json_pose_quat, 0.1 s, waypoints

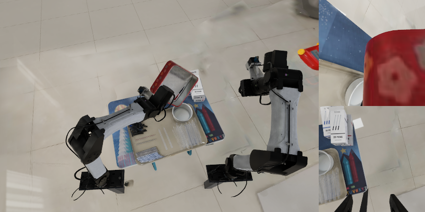R 280 -356 313, 47 -2 -88, 0 -100 2, 50. L 347 1 169, 69 -20 -69, 48 -59 65, 3. Camera -152 31 941, 51 -2 -86, -5 -100 -1
{"right": {"position": [0.280, -0.356, 0.313], "rotation": [0.011, 0.970, 0.003, 0.244], "gripper": 0.050}, "left": {"position": [0.347, 0.001, 0.169], "rotation": [0.253, 0.841, 0.374, 0.299], "gripper": 0.003}}

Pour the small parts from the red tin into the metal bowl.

{"right": {"position": [0.279, -0.355, 0.311], "rotation": [0.006, 0.971, 0.005, 0.240], "gripper": 0.051}, "left": {"position": [0.360, -0.017, 0.212], "rotation": [0.306, 0.795, 0.358, 0.382], "gripper": 0.000}}
